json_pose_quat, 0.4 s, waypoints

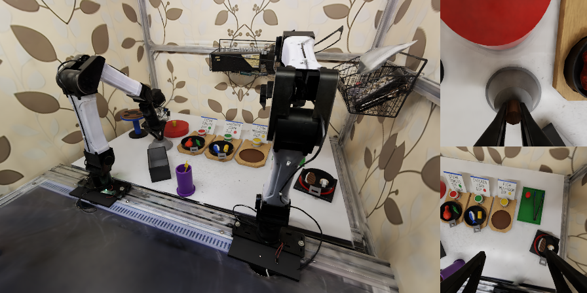R 312 -261 286, 53 9 -84, 17 -98 0, 93. L 330 282 56, 25 -2 -97, -6 -100 0, 21. Camera -390 -300 533, 80 29 -52, 34 -94 0
{"right": {"position": [0.312, -0.261, 0.286], "rotation": [0.025, -0.957, -0.084, -0.278], "gripper": 0.093}, "left": {"position": [0.330, 0.282, 0.056], "rotation": [0.005, 0.992, -0.031, 0.124], "gripper": 0.021}}

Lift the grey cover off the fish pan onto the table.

{"right": {"position": [0.312, -0.261, 0.285]}, "left": {"position": [0.332, 0.282, 0.057], "rotation": [0.001, 0.992, -0.034, 0.125], "gripper": 0.052}}
